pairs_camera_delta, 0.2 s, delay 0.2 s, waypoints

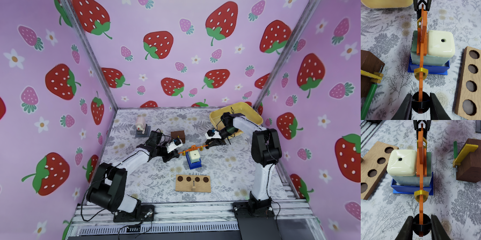R 173 147 918, -73 59 34, -31 -73 61, 23. L -22 195 877, 72 24 65, 31 72 -62, 22. Camera 911, 0 -64 -77

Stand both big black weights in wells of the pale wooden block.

R: position x=+0 y=+0 z=+0 grip=-10 | L: position x=-1 y=+2 z=+1 rotation rx=+0.1 ry=-0.1 rz=+0.3 grip=-11
